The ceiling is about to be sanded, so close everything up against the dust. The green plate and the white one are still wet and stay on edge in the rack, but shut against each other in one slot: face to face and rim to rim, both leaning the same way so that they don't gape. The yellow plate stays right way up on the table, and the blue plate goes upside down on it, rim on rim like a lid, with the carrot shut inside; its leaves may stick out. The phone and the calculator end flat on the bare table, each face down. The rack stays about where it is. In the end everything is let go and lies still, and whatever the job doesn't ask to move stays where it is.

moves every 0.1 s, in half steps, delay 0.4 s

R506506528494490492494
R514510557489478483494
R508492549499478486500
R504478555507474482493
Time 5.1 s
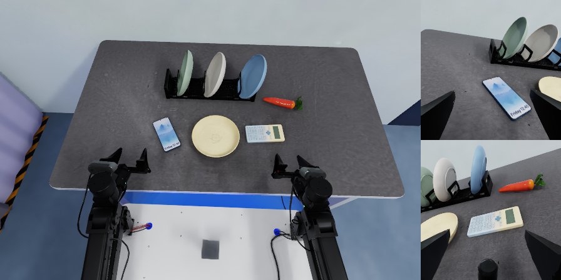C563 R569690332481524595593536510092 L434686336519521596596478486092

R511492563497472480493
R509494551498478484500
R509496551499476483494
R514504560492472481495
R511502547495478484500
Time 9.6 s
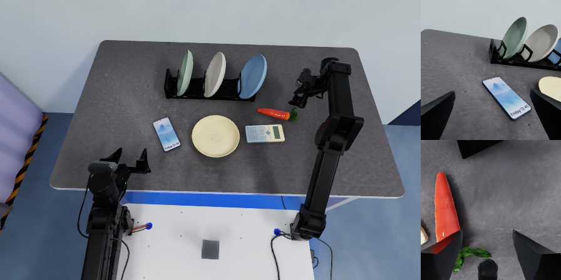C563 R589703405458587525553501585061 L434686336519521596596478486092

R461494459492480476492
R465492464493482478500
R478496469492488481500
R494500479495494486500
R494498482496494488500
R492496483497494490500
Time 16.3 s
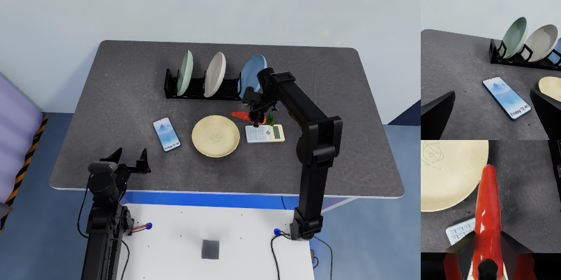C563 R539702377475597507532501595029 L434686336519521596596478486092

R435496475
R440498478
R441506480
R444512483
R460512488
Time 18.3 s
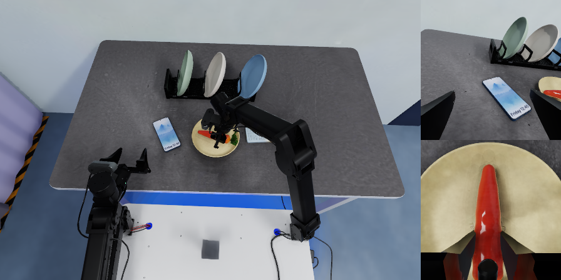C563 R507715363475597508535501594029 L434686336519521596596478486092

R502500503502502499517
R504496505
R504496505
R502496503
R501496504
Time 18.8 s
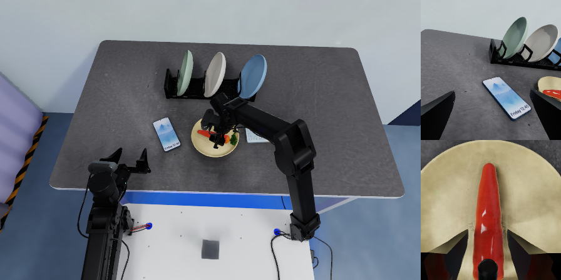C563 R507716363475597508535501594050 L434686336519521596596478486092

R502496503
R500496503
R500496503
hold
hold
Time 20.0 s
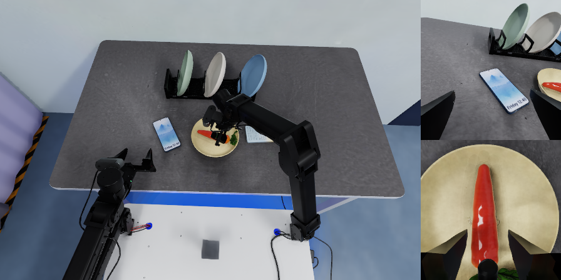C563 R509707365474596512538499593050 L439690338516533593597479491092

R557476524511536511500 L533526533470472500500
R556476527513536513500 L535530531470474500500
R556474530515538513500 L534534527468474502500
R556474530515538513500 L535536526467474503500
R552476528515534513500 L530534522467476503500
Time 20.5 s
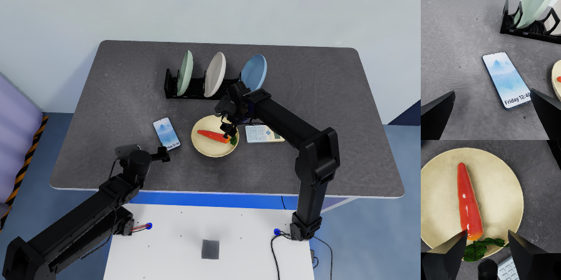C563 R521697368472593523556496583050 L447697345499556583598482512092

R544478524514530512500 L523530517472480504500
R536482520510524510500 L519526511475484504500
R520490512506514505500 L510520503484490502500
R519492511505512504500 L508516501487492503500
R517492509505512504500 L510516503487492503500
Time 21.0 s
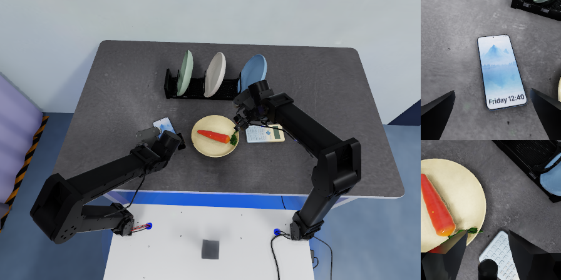C563 R534691373472587541577494563050 L456704352485574565594490533092

R519490511505512504500 L511516504487492503500
R515492509504510505500 L508514501488494501500
R513494507504510505500 L507514499490494503500
R513494507504510505500 L507512502490494503500
R513494507505508504500 L507514502490494503500
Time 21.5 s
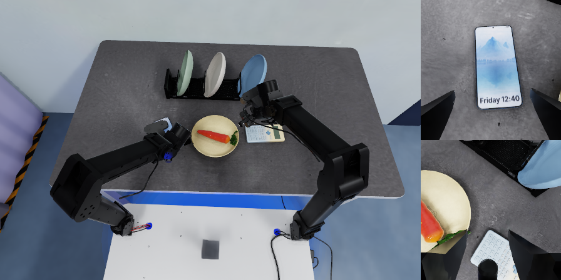C563 R539689376474584548584495554050 L459707355481581556592494540092

R512494509504508502500 L506512501490496503500
R506498505 L500510497492498503500
R502498503 L496506495
L496504495
L496506495
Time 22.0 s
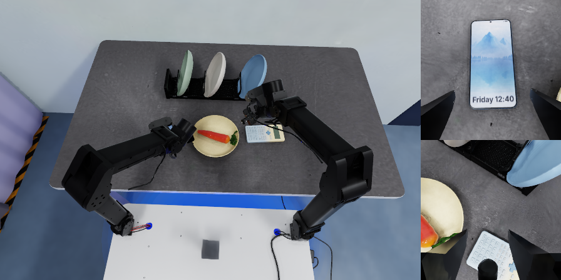C563 R542688377475582551587496549050 L461709356478584550590497543092

L496504498
L496504498
hold
hold
hold
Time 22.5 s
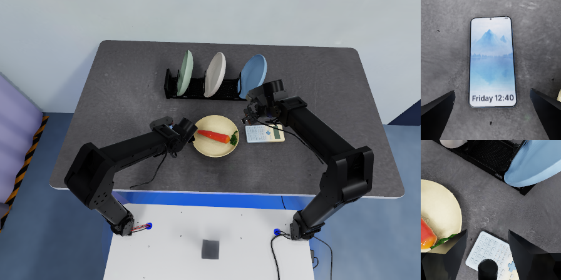C563 R542687377475582552588496548050 L461710356478585549590499543092

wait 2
L496518505
L494534512
L496530511
L499522511
L500520510
L499522508
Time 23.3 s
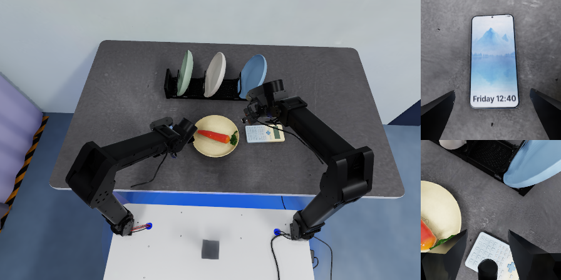C563 R542687377475582552588496548050 L460713356476585547590500544092

L502516506
L502512506
L502514506
L499516506
L499516506
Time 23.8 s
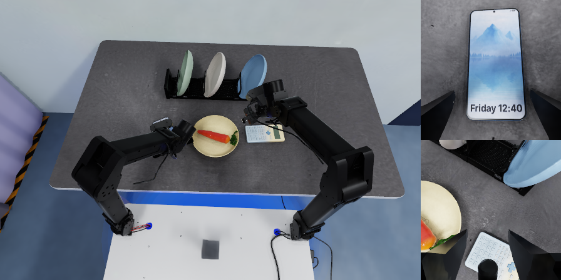C563 R542687377475582552588496548050 L459718358476584548589500545092

L501512504
L501510502
L502510499497502500469
L502510496496502498469
L502510493496502498481
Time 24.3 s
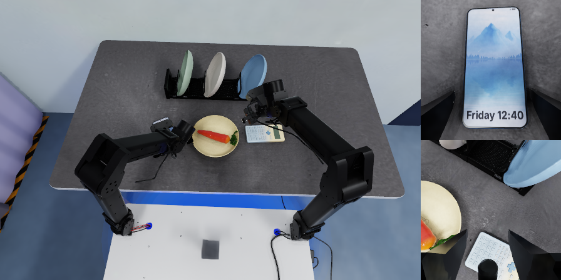C563 R542687377475582552588496548050 L459720360476584549590499545092

L502510493496502498487
L502510493496502498487
L502510493496502498487
L502510493
L502510493
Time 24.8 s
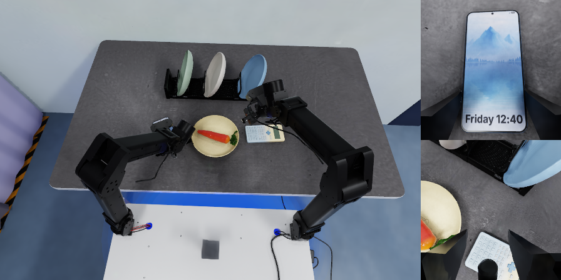C563 R542687377475582552588496548050 L459720360476583550589499545075

L502510493
L502510493
L502510493
L502510493
L502510493
L502510493
L497484500498502501504
L492458503501500504500
L479444519510500513500
L467436539523498520500
L452440555532496531500
L445440563537494535500
L444440569540494535500
L443444567538494536500
L445446563537494537500
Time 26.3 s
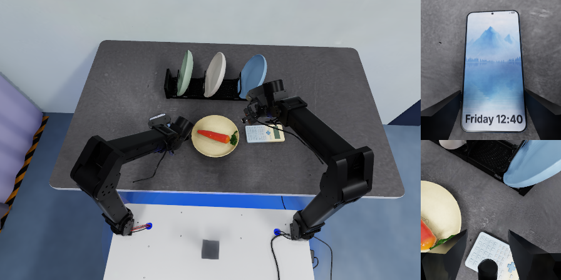C563 R542687377475582552588496548050 L454713363469578553589505545075

L445442560538494536500
L445438560538494536500
L444438561540492535500
L445438560539492533500
L447436559539492533500
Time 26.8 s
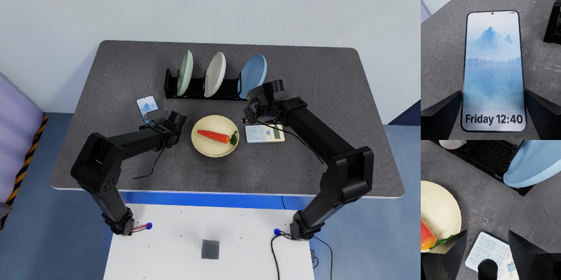C563 R542687377475582552588496548050 L442704377451554569586516549075

L449434555539492533500
L449434552539492533500
L469448532499500557500
L487462513456506580500
L504474505430508595500
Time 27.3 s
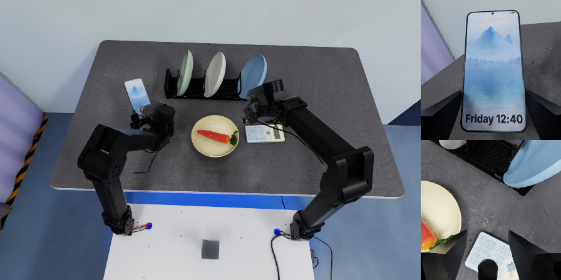C563 R542687377475582552588496548050 L430696390439521576579525556075

L504482502422508598500
L504482502422508598500
L504484502422508598500
L504484502423508600500
L504484502423508600500
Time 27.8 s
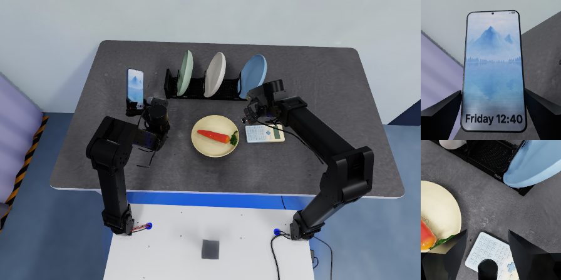C563 R542687377475582552588496548050 L425691394435509576549580533075

L504482502422508598500
L504482502422508598500
L504484502422508598500
L504482502423508600500
L503482500423508600500
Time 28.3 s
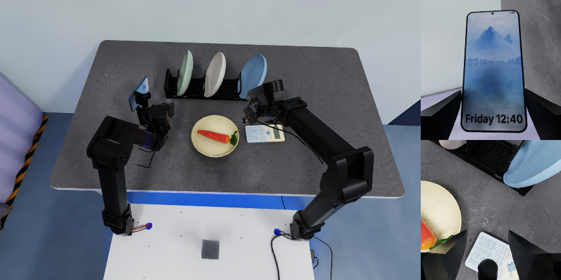C563 R542687377475582552588496548050 L426691394435508575475592469075

L503484500420508600500
L516504485451506564500
L530520470479502529500
L543520457498500504500
L545512450499500496500
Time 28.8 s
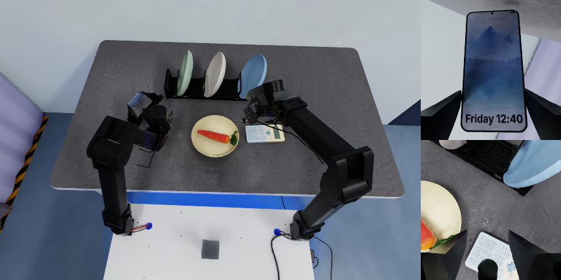C563 R542687377475582552588496548050 L426691394435506576426516435075

L545516447494500492500
L547522446490500487500
L542532450481500482500
L537540453473500475500
L531550458468500472500
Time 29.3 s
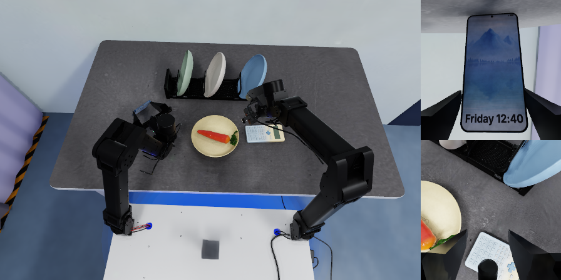C563 R542687377475582552588496548050 L434696385435509576424500435075

L528556461464502470500
L524562466461502467500
L522562470460502465500
L520560477465502469500
L517554482471502472500
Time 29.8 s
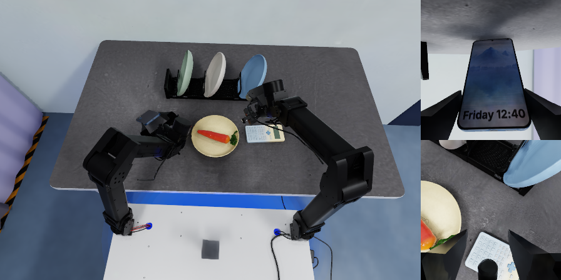C563 R542687377475582552588496548050 L442702375437532571425500434075

L513546487477502477500
L511532491485502484500
L509528493487502487500
L511528494487502487500
L512530493486502485500
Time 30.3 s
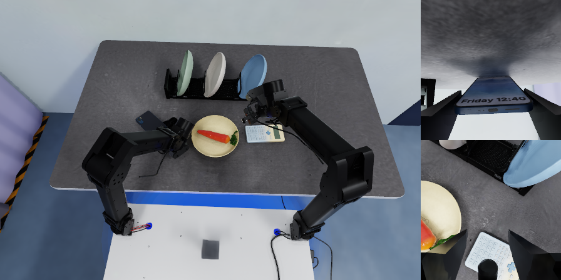C563 R542687377475582552588496548050 L445712371446557561425500434075

L512528493486502485500
L512528493486502485500
L511526494487502487500
L511522494490502490500
L511518494491502489500
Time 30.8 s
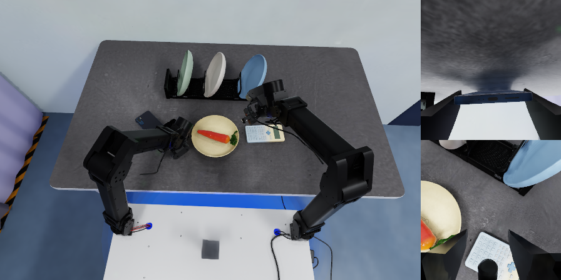C563 R542687377475582552588496548050 L445716371448564557425499434075

L511516494493502491518
L511514494494502492518
L508506497496502495512
L506504498
L506504495
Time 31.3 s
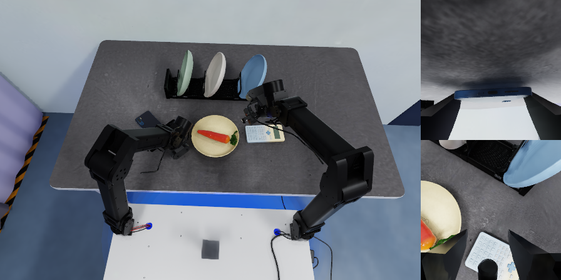C563 R542687377475582552588496548050 L446719370452569554425500434080

L505504496
L505504496
L503504498
L503504498
L503504498
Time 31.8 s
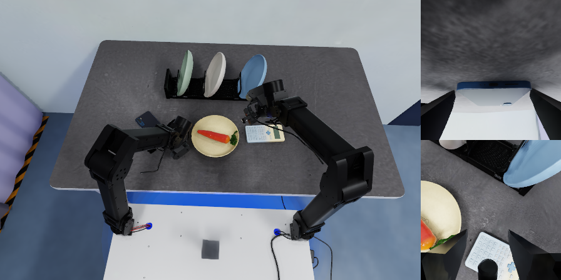C563 R542687377475582552588496548050 L446719370452569554425500434092

L503504498
L503504498
L502504499
L502504499
L502504499
L502502499
L502502499
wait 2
R502498509505510504500 L509476488500500497500
R505496519509522508500 L516448478502500493500
R504494522510524510500 L511438479506498498500
R504492525511528511500 L490432490515496496500
R506490528513532513500 L480434490518496491500
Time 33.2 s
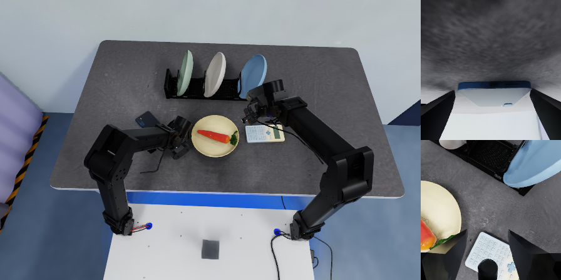C563 R543687378476581553589496546050 L447719369455572553424501435092

R507488532515538513500 L469438496522496480500
R509490534517540515500 L460448501526496475500
R507492532517540515500 L458454505528496471500
R509492531515538516500 L461454508528496471500
R509492531515538516500 L461454508528496471500
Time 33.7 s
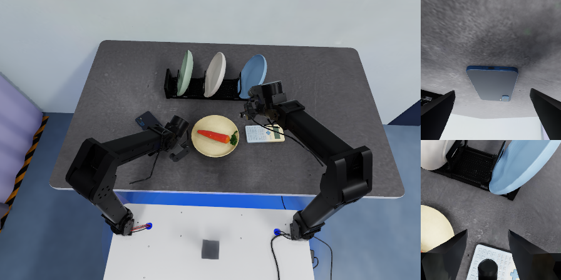C563 R544686383483574565597500524050 L449709362468577555424514436092

R510492533515540516500 L458454507528496471500
R512494531515540513500 L469462509526460452500
R512490531515540513500 L480472513520424434500
R510486533517540515500 L483480513517402421500
R510486533518540517500 L478480514516394417500
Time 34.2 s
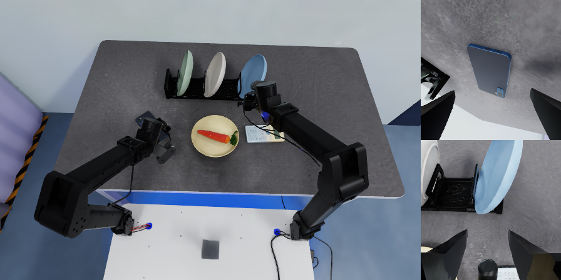C563 R546684390497565576599510496050 L442703360493575565433545441092

R510488533517540515500 L479478516517392414500
R512488531517540515500 L479478516517392414500
R508492519512526509500 L479476516517392414500
R506496508505514504500 L479476516518392415500
R502496503 L469476512519428432496
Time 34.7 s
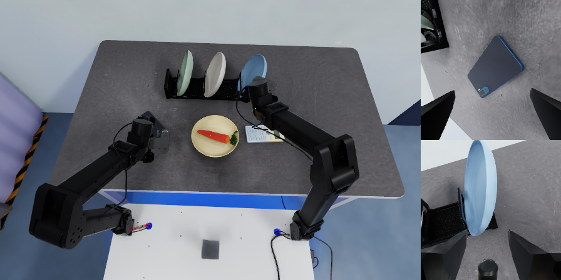C563 R548683397514556582592523468050 L442703359497575566513566426092

L458474507523462452500
L452472507525484463493
L456470509527490466495
L467472513522490483500
L470474513520490487494
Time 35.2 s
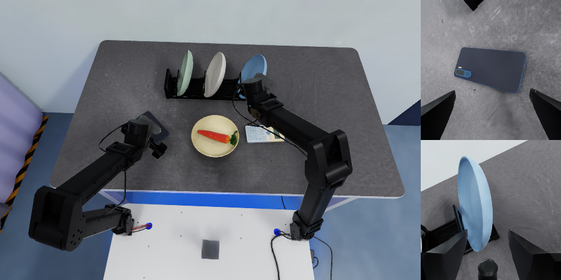C563 R549682399521553582587529459050 L439703358504573568582537456089

L463474514519490485495
L460476511519490485500
L470476513517490492500
L470476513516488495495
L464478513515488493495
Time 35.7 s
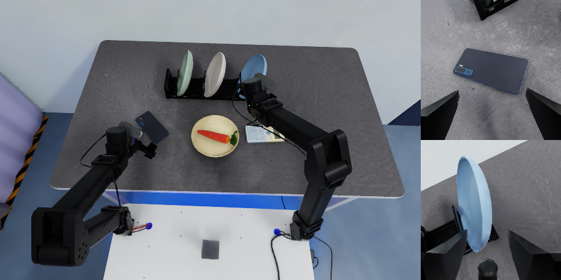C563 R549682399522553582587528459050 L435702357520564574589519459079

L462480509515488491500
L465480510515490491500
L469480512513488497500
L472480516511488504500
L474484515509488508500
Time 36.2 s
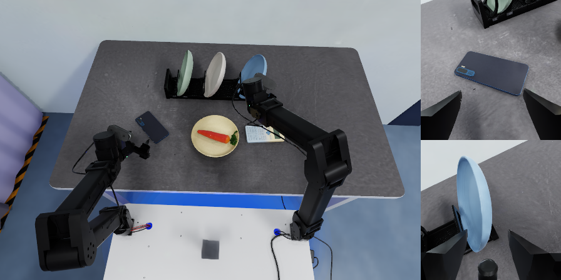C563 R549682399522553582587528459050 L432701356529556578591509460075

L473486514507488509500
L473486514507486509500
L475488514507486509500
L477490513506488508500
L485496507502492506500
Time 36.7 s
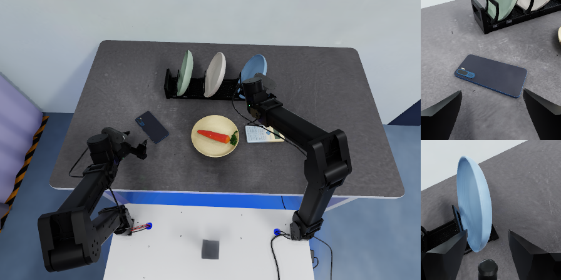C563 R549682399522553582587528459050 L432700356532552579591505459075

L490498503
L494498502
hold
hold
hold
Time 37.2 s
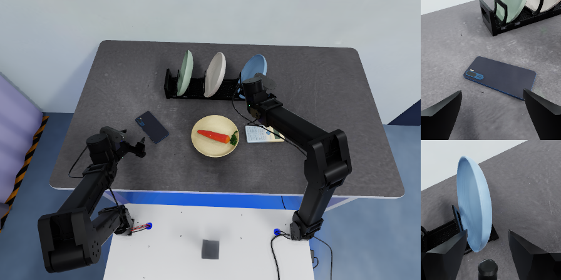C563 R549682399522553582587528459050 L429699357526551582593510465075

hold
R506516524
R510530545
R516540556
R513532553
R505516536
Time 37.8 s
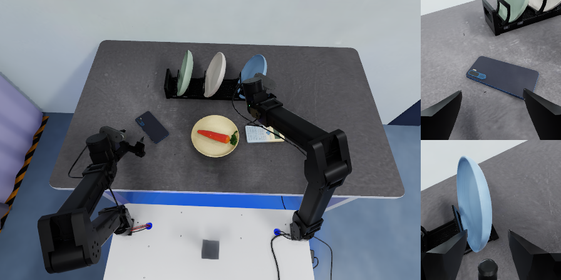C563 R549682401522553582587528459050 L428698357525551582593510465075

R503512530
R502514529
R505516529
R506514524
R501506514
